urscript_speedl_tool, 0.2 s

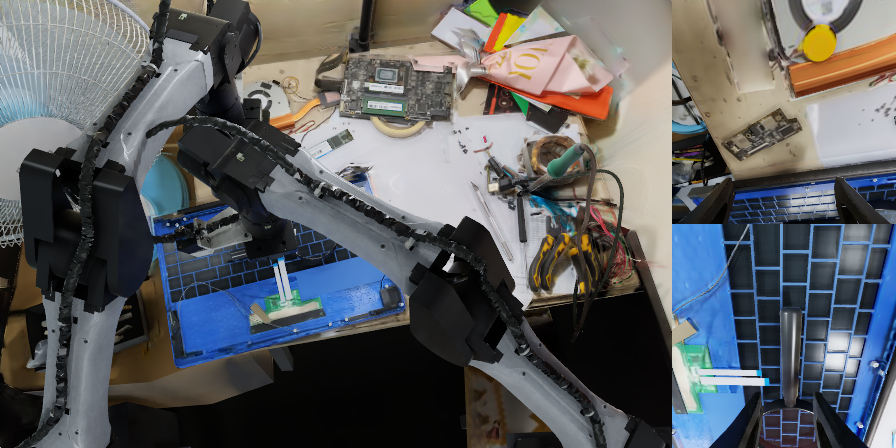R -94 771 276, -5 100 1, -25 -2 97, 38. L -151 756 411, 0 100 -1, 100 0 0, 74. Camera 810, 0 93 36, 100 0 0

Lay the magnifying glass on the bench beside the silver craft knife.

speedl(in_tool([0.000, 0.012, 0.032, -0.04, 0.04, 0.00]), a=5) # right
rq_move(150) # right
speedl(in_tool([0.001, 0.002, -0.002, 0.00, 0.00, 0.00]), a=5) # left
rq_move(52) # left
